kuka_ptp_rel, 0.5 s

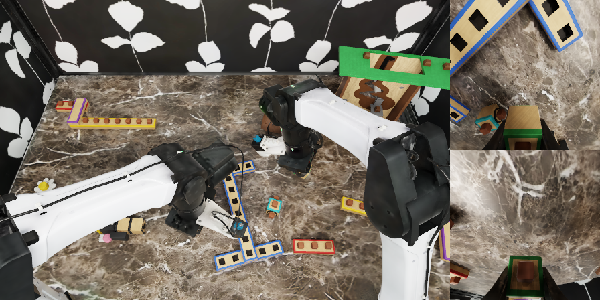R joints 26 123 98 -76 14 -36, 349 -182 68, -6 -29 -95, 89 -45 9, 31. L joints -47 99 71 -60 -1 67, 213 76 81, 3 0 -100, -91 41 -2, 31. Camera 1 5 712, 53 1 -85, 0 -100 -1

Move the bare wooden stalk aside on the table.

R: PTP_REL {A1 -0.69, A2 2.55, A3 0.26, A4 1.22, A5 2.20, A6 -9.60}
R: GRIP(0.0)
L: GRIP(0.0)
